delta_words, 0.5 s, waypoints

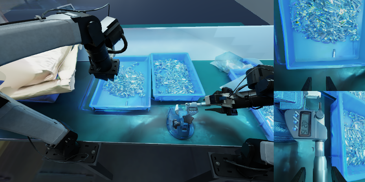R 278 457 305, -62 71 34, -2 -44 90, 39. L -125 370 385, 2 97 25, 100 1 -9, 23. Camera 542, -3 76 65, 100 4 0

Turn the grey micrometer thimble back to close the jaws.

R left 4 near 3 tipaway 33 ccw 2 tipleft 2 open 1 L right 1 near 1 tipaway 0 open 1
